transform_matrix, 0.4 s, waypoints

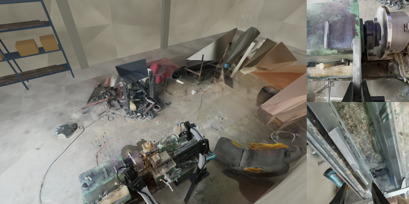R 352 -418 292, 5 -7 -100, 90 -44 8, 38. L 227 346 519, 63 2 -78, -6 -100 -7, 11. Camera -287 427 1765, 63 -38 -68, -51 -86 0
right matrix: 0.441 0.896 0.050 0.352 0.897 -0.437 -0.071 -0.418 -0.041 0.076 -0.996 0.292; gripper: 0.038
left matrix: 0.776 -0.055 0.629 0.227 -0.086 -0.996 0.019 0.346 0.625 -0.068 -0.777 0.519; gripper: 0.011

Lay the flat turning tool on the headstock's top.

right matrix: 0.281 0.959 0.017 0.356 0.954 -0.278 -0.115 -0.417 -0.105 0.049 -0.993 0.284; gripper: 0.037
left matrix: 0.776 -0.016 0.631 0.300 -0.034 -0.999 0.017 0.429 0.630 -0.034 -0.776 0.524; gripper: 0.000
